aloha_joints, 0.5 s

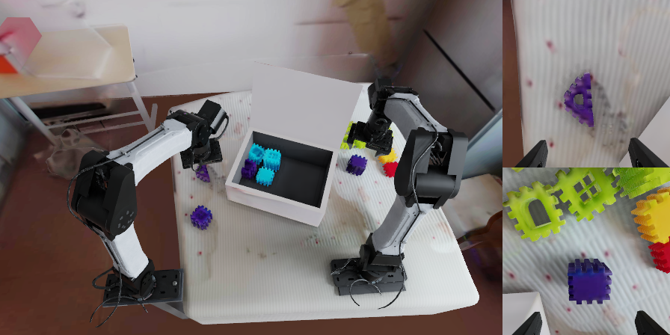R joints -8 103 81 -64 2 18, 346 -365 98, 8 -5 -100, -44 -90 1, 78. L joints -32 102 80 -56 -12 -41, 336 141 106, 28 7 -96, 17 -99 -2, 68. Camera -172 22 865, 53 -3 -85, -7 -100 -1
[-0.567, 1.779, 1.391, -0.975, -0.213, -0.713, 0.72, -0.144, 1.796, 1.421, -1.108, 0.035, 0.314, 0.83]

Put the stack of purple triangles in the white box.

[-0.526, 1.742, 1.301, -0.887, -0.222, -0.714, 0.71, -0.144, 1.796, 1.421, -1.108, 0.035, 0.314, 0.84]
